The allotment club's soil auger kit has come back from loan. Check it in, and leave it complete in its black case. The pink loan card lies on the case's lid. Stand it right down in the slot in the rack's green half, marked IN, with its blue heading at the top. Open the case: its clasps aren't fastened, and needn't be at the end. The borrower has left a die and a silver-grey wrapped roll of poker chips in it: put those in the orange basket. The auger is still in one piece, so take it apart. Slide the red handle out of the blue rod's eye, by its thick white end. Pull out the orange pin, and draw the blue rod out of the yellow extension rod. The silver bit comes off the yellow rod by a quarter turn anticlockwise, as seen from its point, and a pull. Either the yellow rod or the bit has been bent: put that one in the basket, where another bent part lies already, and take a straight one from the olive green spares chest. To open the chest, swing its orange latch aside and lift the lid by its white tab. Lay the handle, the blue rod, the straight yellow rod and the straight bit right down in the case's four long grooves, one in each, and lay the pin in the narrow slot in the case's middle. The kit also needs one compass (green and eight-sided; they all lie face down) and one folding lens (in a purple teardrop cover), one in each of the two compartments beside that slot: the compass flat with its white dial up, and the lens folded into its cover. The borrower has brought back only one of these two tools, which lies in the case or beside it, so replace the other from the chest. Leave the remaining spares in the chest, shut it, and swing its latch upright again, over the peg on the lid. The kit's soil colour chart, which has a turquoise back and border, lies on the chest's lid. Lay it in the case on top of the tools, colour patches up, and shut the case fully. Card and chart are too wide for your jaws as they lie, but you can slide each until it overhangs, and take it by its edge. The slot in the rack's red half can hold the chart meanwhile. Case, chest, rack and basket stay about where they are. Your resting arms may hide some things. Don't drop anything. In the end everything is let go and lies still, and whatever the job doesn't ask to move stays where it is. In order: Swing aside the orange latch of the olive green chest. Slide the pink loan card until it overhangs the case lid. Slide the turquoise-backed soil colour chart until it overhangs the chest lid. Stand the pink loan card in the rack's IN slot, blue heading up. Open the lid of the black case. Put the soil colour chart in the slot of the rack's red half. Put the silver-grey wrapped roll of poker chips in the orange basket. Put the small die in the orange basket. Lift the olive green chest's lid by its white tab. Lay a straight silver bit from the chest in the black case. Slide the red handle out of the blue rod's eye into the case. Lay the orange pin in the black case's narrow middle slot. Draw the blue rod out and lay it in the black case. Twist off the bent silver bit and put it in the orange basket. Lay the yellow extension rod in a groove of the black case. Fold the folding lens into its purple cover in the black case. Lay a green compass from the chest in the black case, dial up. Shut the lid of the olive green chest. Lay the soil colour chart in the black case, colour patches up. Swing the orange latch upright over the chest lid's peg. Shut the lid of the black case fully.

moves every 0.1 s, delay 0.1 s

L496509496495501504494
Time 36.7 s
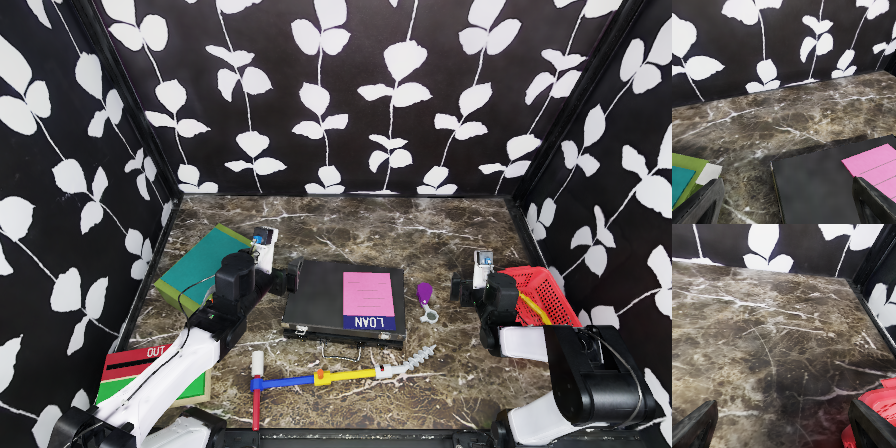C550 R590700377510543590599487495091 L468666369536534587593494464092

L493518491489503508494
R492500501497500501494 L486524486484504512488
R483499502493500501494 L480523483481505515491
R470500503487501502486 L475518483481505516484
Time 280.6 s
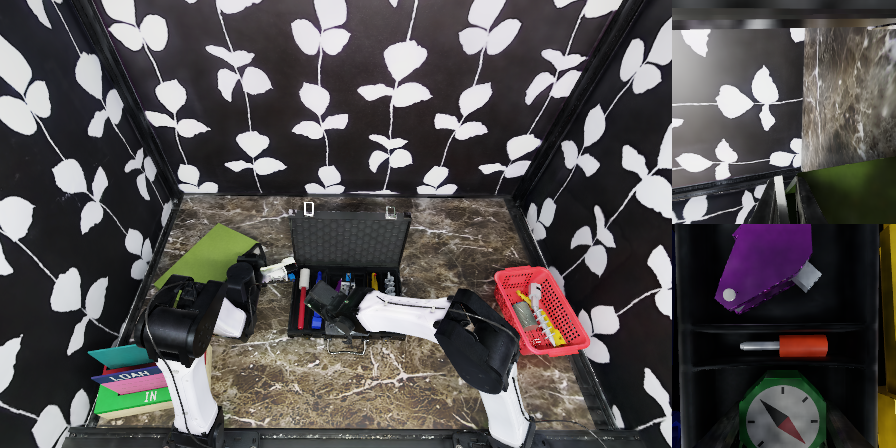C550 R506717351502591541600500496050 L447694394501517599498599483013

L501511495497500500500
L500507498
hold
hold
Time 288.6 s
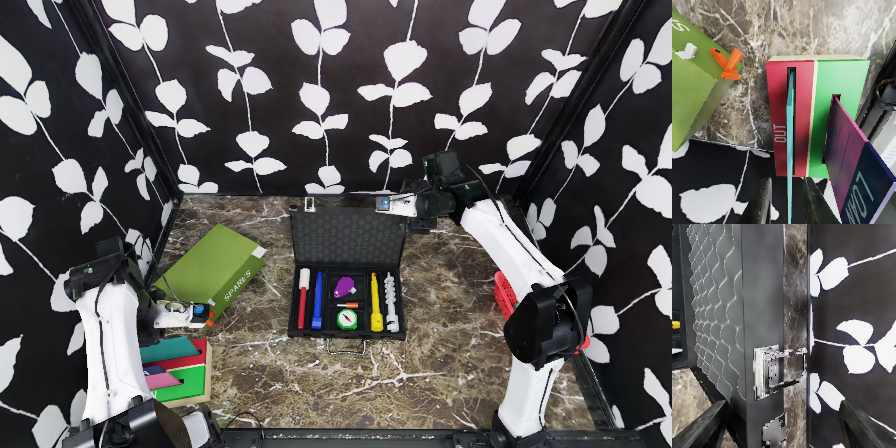C550 R539662402468576556502441581077 L408674324491599506515508401024

L499508502499499500500
L497516503498499501500
L497523503497499501500
L497528502495499500500
L497526502495499500500
L497522502496499501500
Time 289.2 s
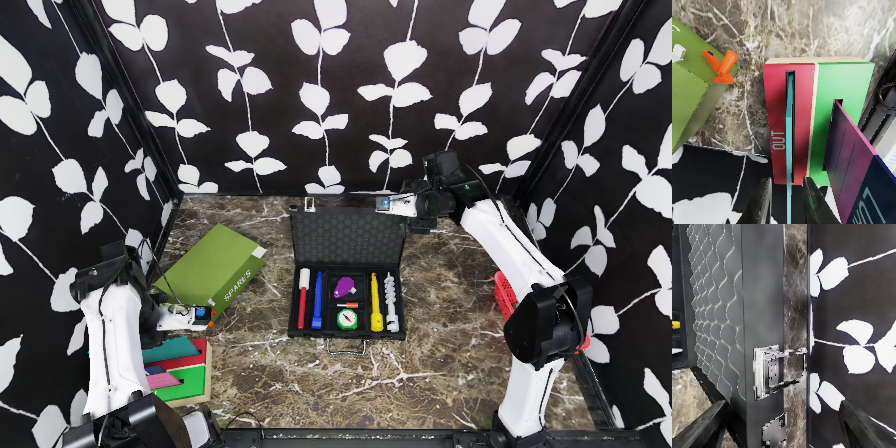C550 R539662402468576556502441581077 L408678325492600504516505401024

L497519501497500501500
L498517501497500501500
L498515500497500501500
L499515499496500501500
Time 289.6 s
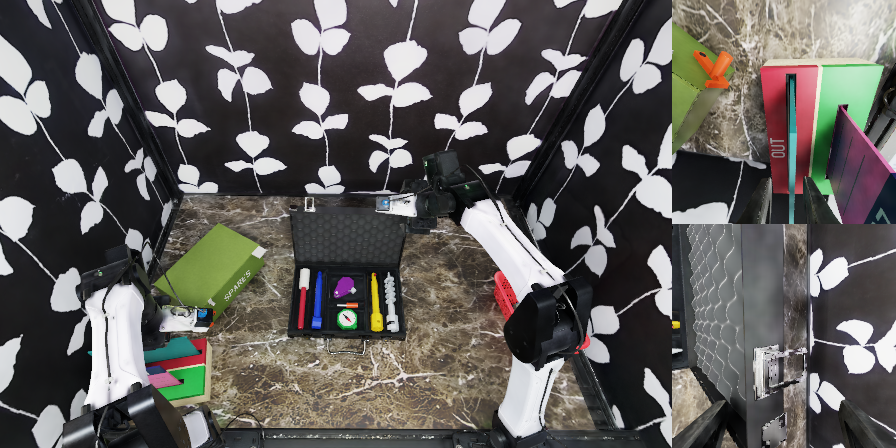C550 R539662402468576556502441581077 L407682325492600503516504401024

L499516498496500501500
L500514497496500501500
L500512496496499500500
L499509496496499501500
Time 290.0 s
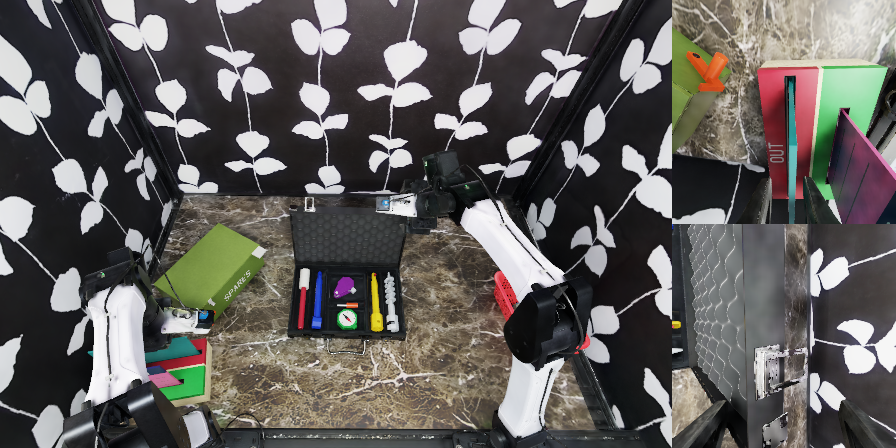C550 R539663401468576556502442581077 L408684325493600502516503401024

L499509497497499501500
L500509497497500501500
L500509497496500501500
L500508497497500501500
L499507498
L500504499498500500476
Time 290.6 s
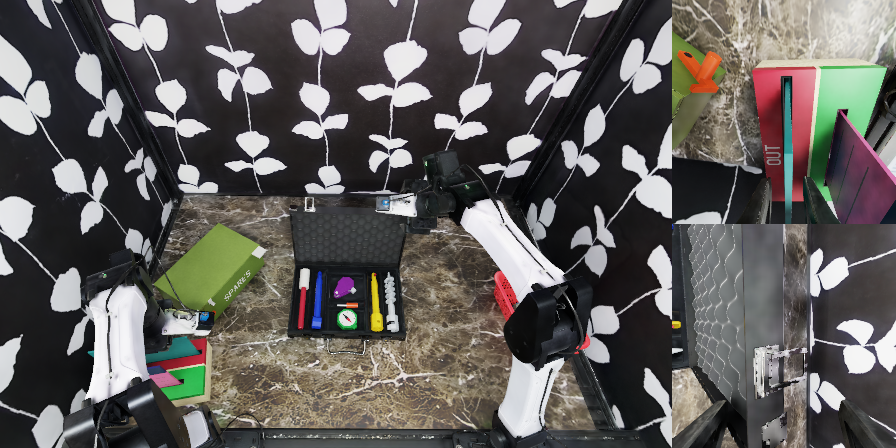C550 R539662401468576556502441581077 L407686324492600500516501401024

L500502500499500500476
L500501500500500500491
hold
hold
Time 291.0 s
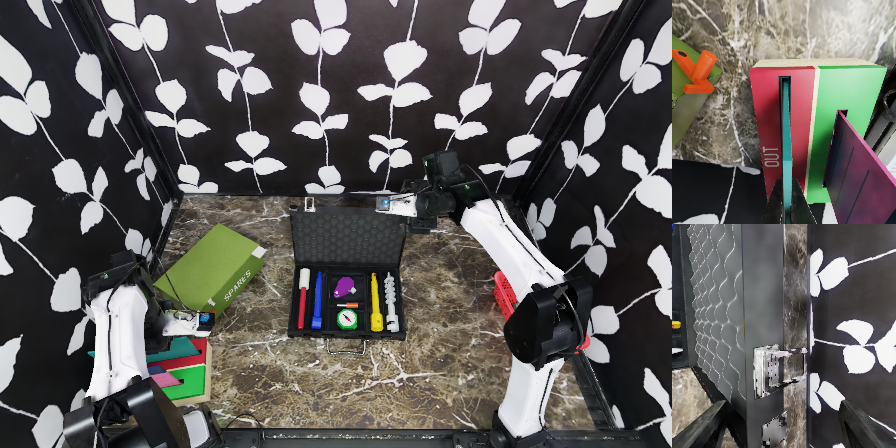C550 R539662401468576556502441581077 L407686324492600499517501401004

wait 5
L500493499
L501485498
L503475493499500499497
L505465489498501499497
L505460489499501499497
L505460489500501499497
L505463489503501499497
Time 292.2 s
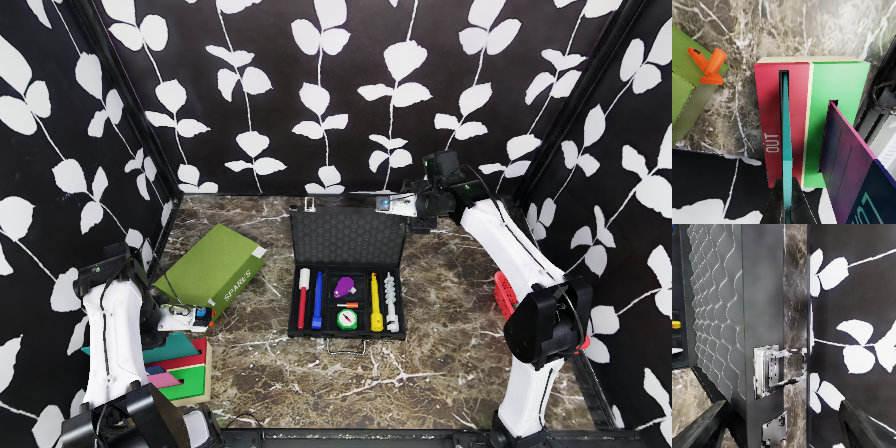C550 R539662401468576556502441581077 L408677323492600500517501401004

L506465489506501500497
L520472491508501501497
L533476493510500501497
L543479499511500503497
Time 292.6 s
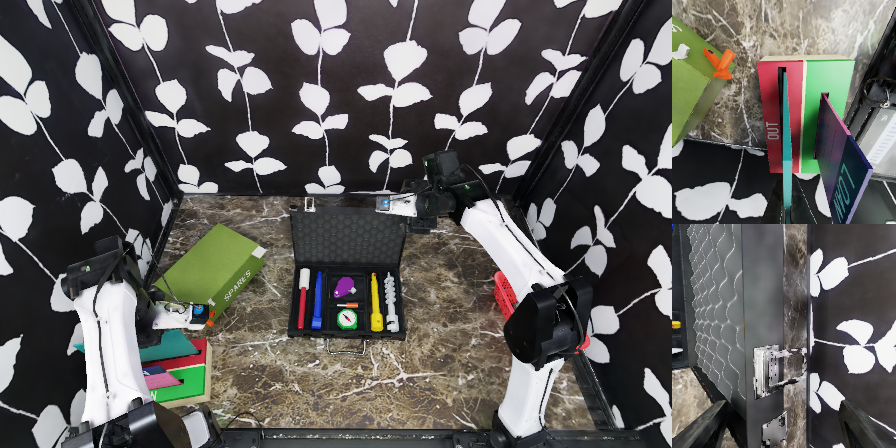C550 R539662401468576556502441581077 L412670322490599506514507401004

L545483503512499505497
L538487503510496506497
L534488506512494509497
L531487509514493511497
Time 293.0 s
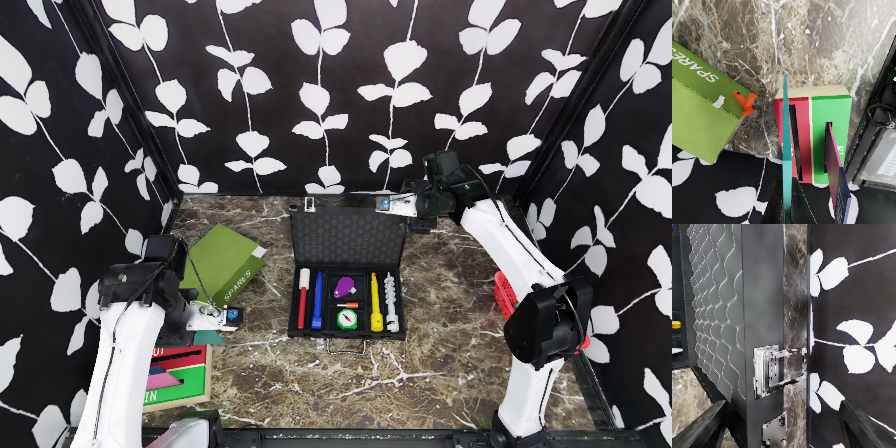C550 R539662401468576556502441581077 L427667324488598516505517402004

L528487511515493512497
L526489512517493511497
L526490516518493511497
L527491518519495510497
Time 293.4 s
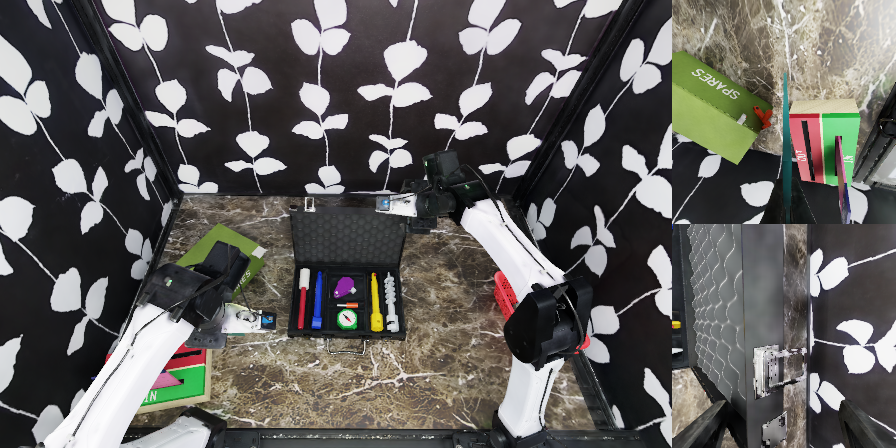C550 R539662401468576556502441581077 L440665326479594527497527404004

L530493520521496508497
L531494522523496506497
L532495522523497505497
L534496523524497504497
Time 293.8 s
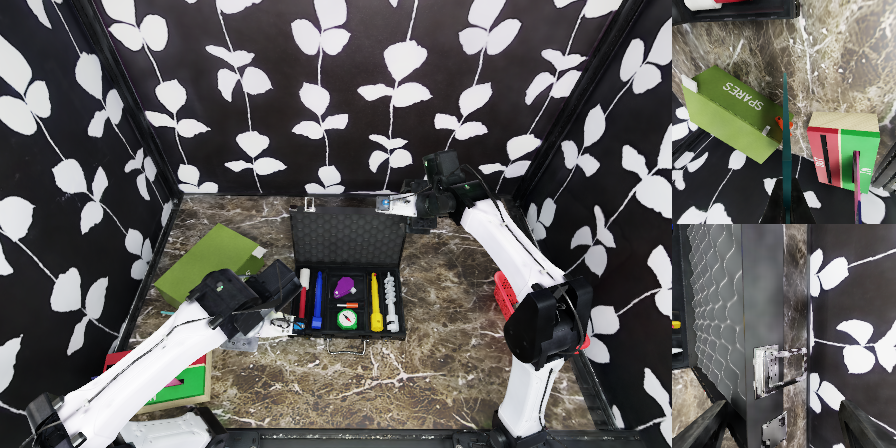C550 R539662401468576556502441581077 L454667329471586542489541409004

L536496524524498503497
L537496524525499502497
L537497524525500500497
L538498523525501499497
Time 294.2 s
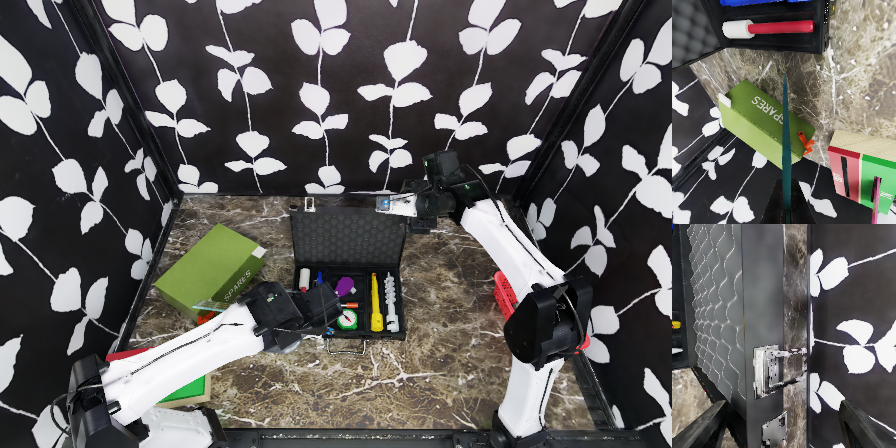C550 R539662401468576556502441581077 L465670333470578555483552416004

L537497522524501498497
L539497522525501496497
L541497523525501494497
L540497523525501493497
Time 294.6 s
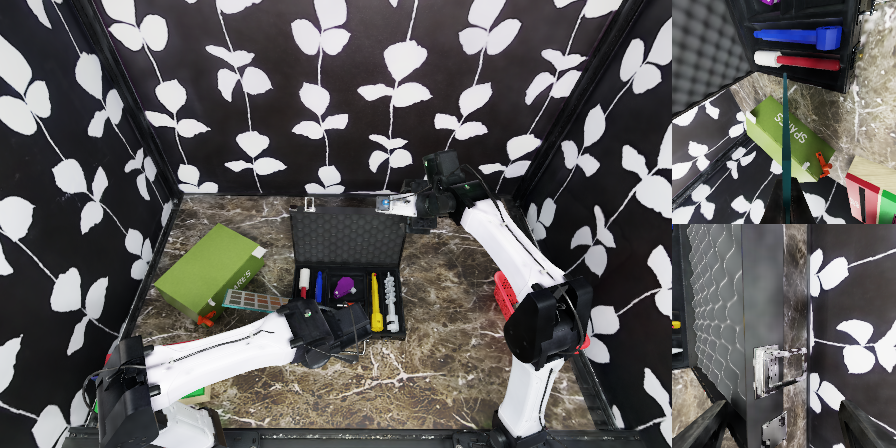C550 R539662401468576556502441581077 L479675337473566570479567429004

L541497523526501492497
L542497523526502491497
L543497522526502490497
L543499522525502489497
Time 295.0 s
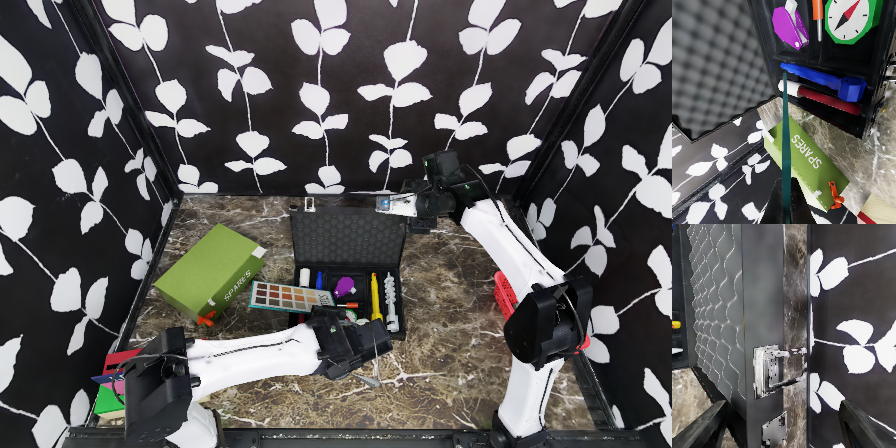C550 R539662401468576556502441581077 L491680341479555581480579442004

L544501522524502489497
L543502521523502488497
L544503520523502487497
L544502519523502485497
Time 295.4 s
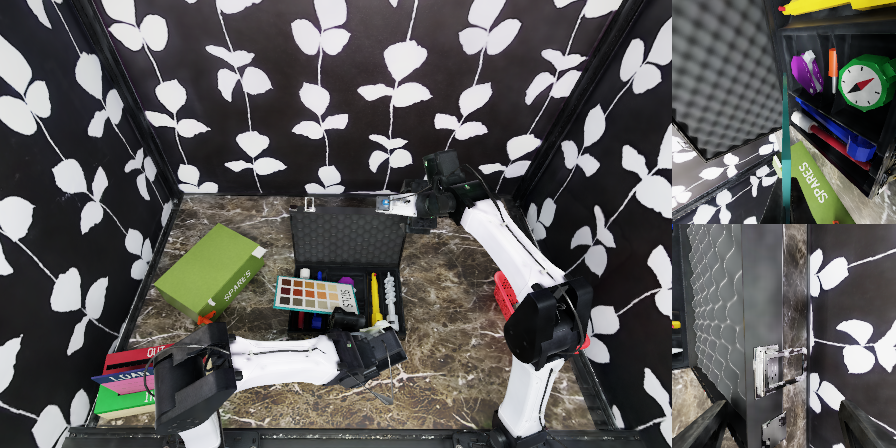C550 R539662401468576556502441581077 L501687345486545588482587453004

L543500519522501483497
L533491515518500485497
L528488516516499485497
L524487516515498486497
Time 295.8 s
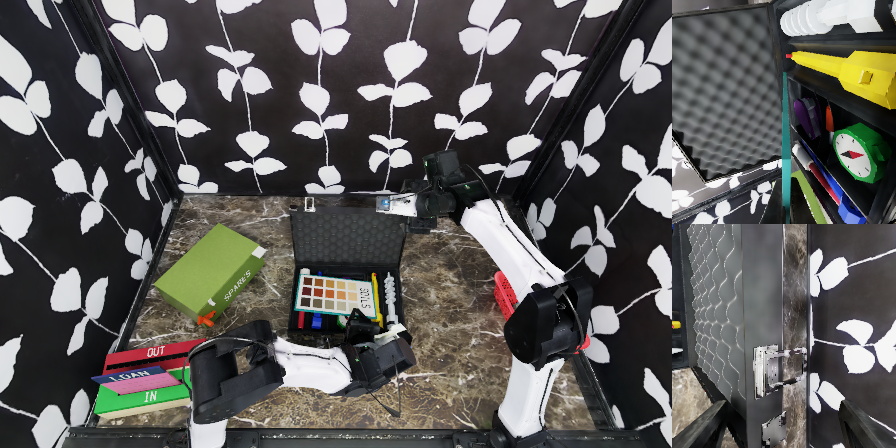C550 R539662401468576556502441581077 L512695348494534594488593465004

L521492516514498487497
L515493513511497490497
L508492513509497492497
L505489513508496493497
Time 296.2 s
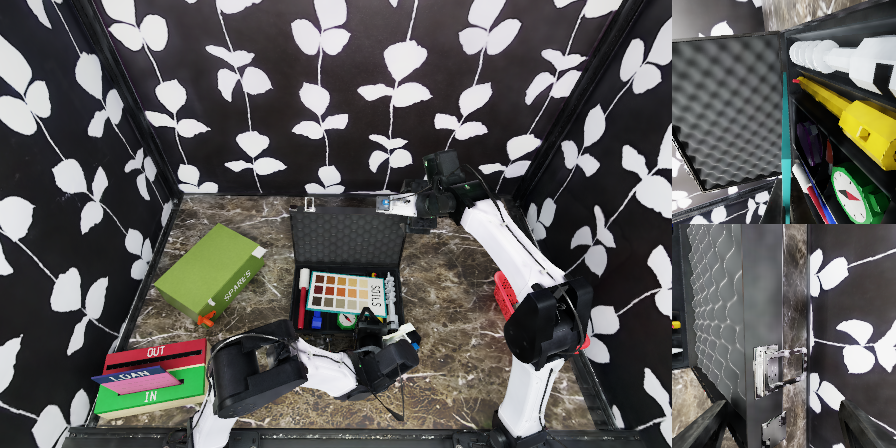C550 R539662401468576556502441581077 L518698351500528596493596472004

L502491512507496494497
L500494512505496495497
L498495512505495496497
L498495513504495496497
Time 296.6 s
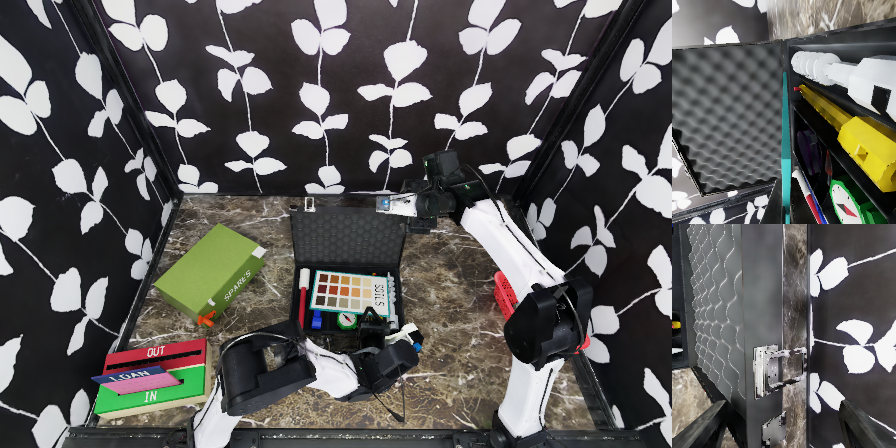C550 R539662401468576556502441581077 L519700352501526597494596474004

L498495512504496496497
L498493510504496496497
L497491509504496496497
L498491508504496496497
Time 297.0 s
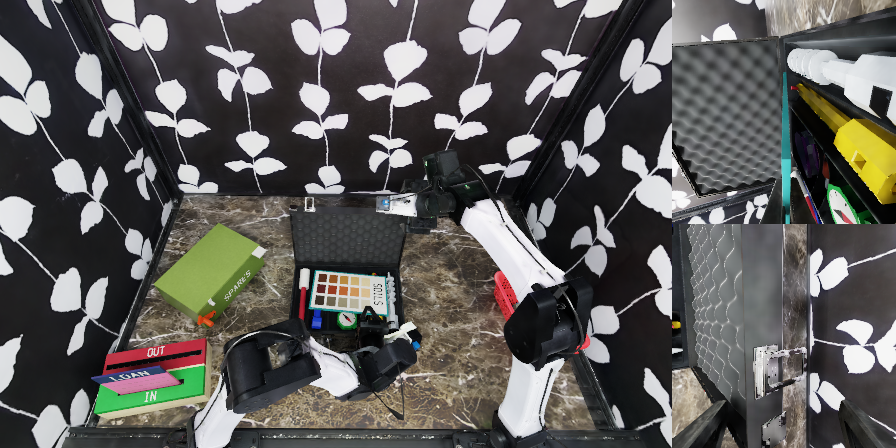C550 R539662401468576556502441581077 L519701353500525597494597475004

L498491508503496496497
L498490508503496496497
L498490508503496496497
L498491508503496496497
L499491507503496496497
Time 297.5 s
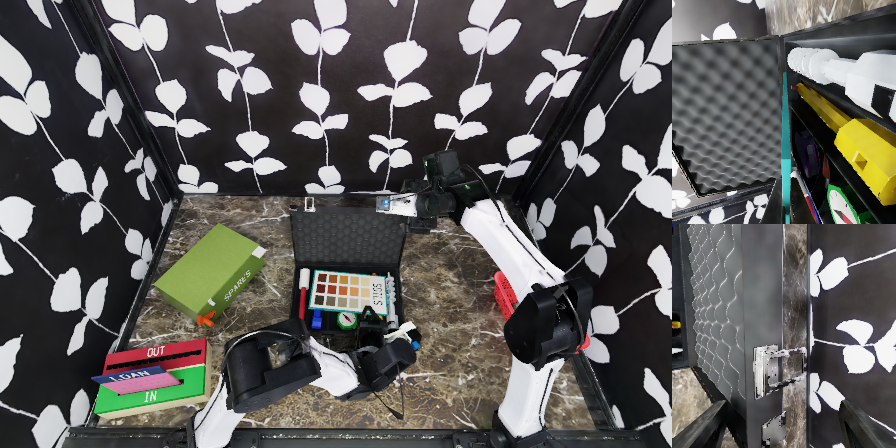C550 R539662401468576556502441581077 L518701353499525597494597475004

L500491505503497497497
L502492503503498497497
L503494502502499497497
L502497501
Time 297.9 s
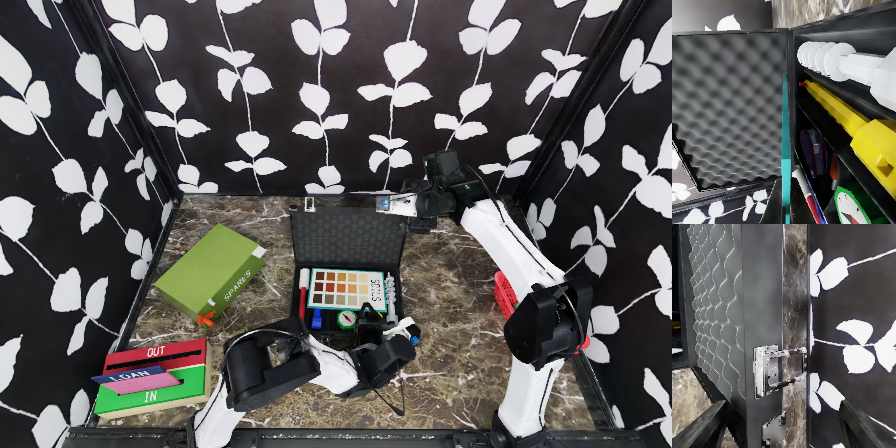C550 R539662401468576556502441581077 L518699354497523597498597477004

hold
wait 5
L501503501
L502506503501499499497
L502509504
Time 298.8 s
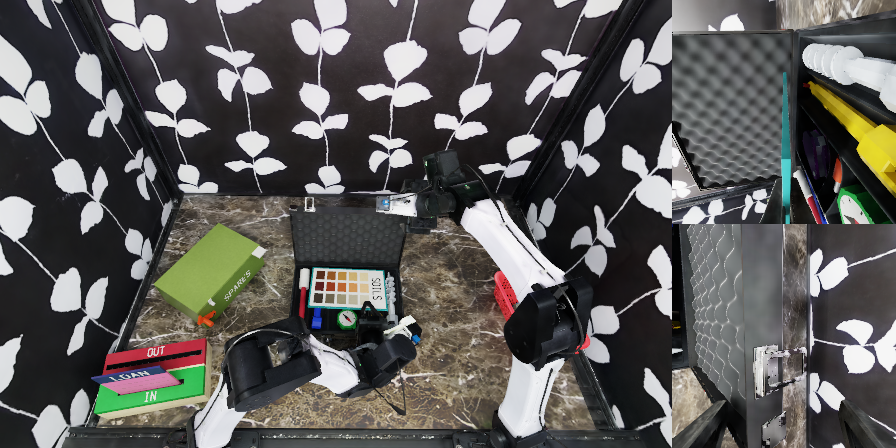C550 R539662401468576556502441581077 L519700355497522597499597478004

L501510504
L500508503
L500507502
L500505501500500500497
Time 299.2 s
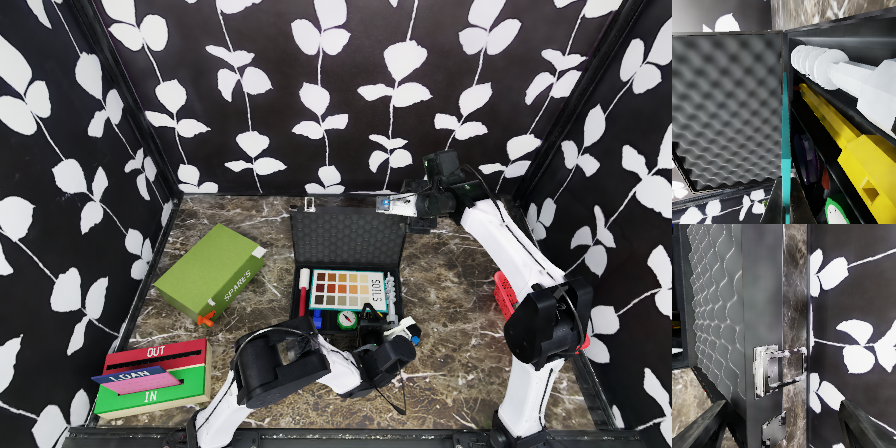C550 R539662401468576556502441581077 L519703356496522597499598478004

L499503500
hold
hold
L499500500497500500514
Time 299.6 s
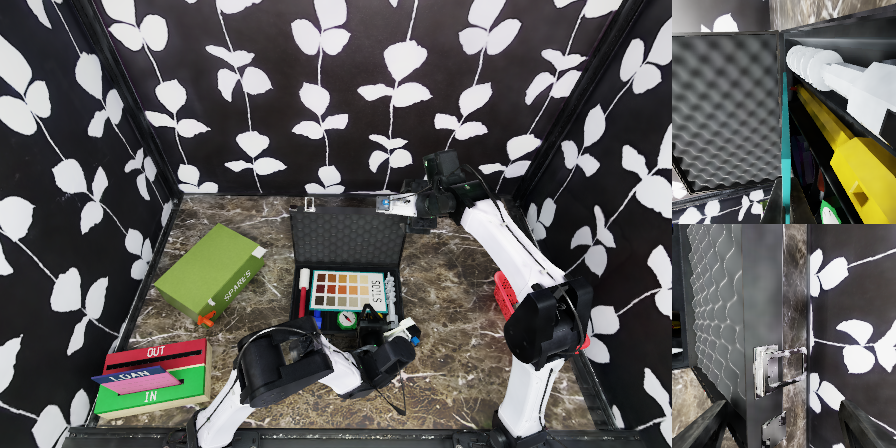C550 R539662401468576556502441581077 L519704356496522597498598478004

L499501500495500500506
L497506498490500502508
L495510496486500502500
L496507495485501501510
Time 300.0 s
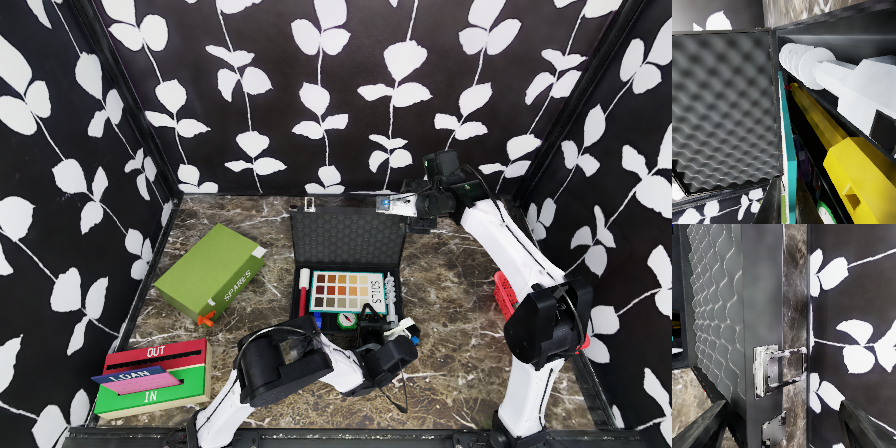C550 R539662401468576556502441581077 L518706356495526596496597474011

L497503495485501500507
L498500495486501499511
L498500495486501499508
L497499495487501498511
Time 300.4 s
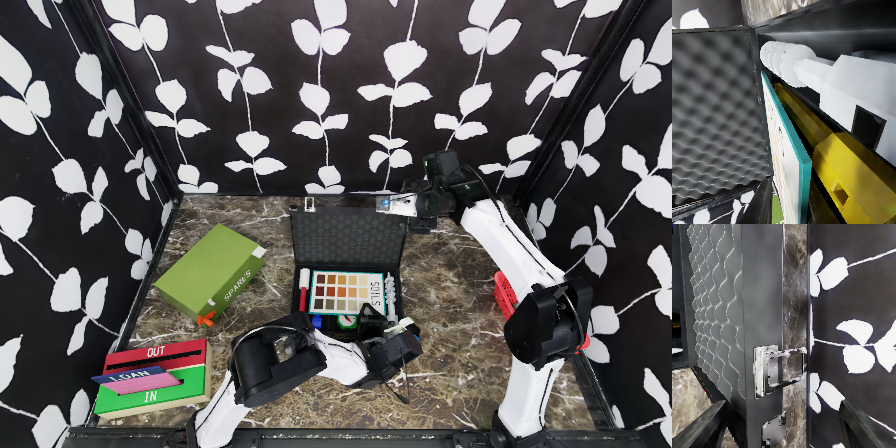C550 R539662401468576556502441581077 L518707356493537593496593463026

L497498495488501498507
L498496490492501498500
L499495484495500497500
L499494480497500497500
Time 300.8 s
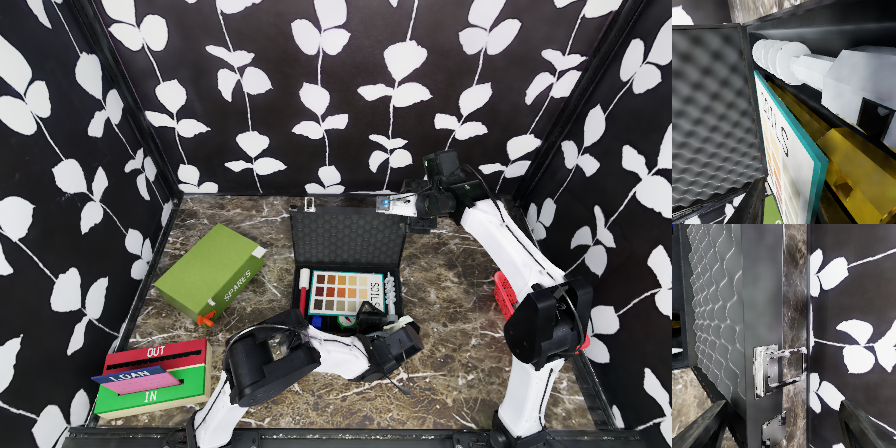C550 R539662401468576556502441581077 L517707356492543590497590457033

L498493478498500498500
L498487474
L497482474
L495474474499500499507
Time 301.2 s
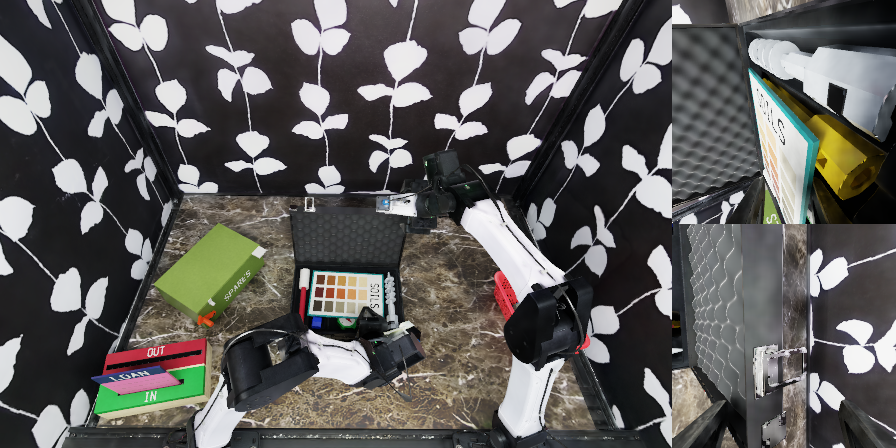C550 R539662401468576556502441581077 L518707351493544590498590456033

L494469475499500500507
L496475481
L498483488499501500500
L496491492
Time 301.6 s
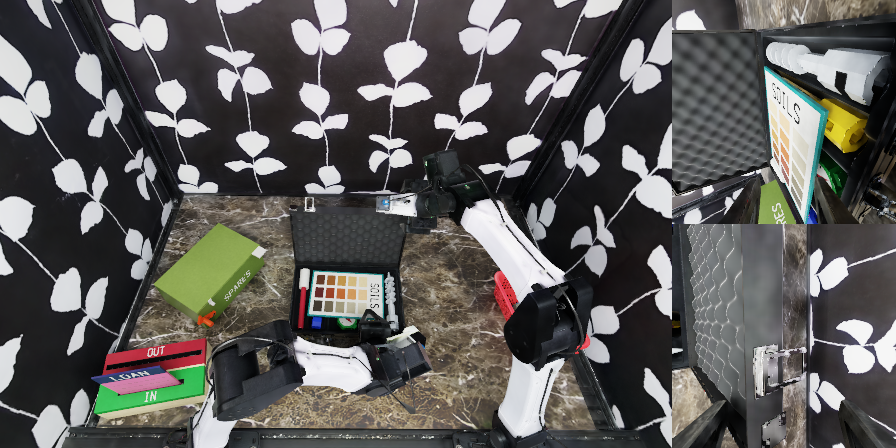C550 R539662401468576556502441581077 L519699345495544590499590456039

L495495494
L495495494
L495495494
L495495494
L495495494
L496496494
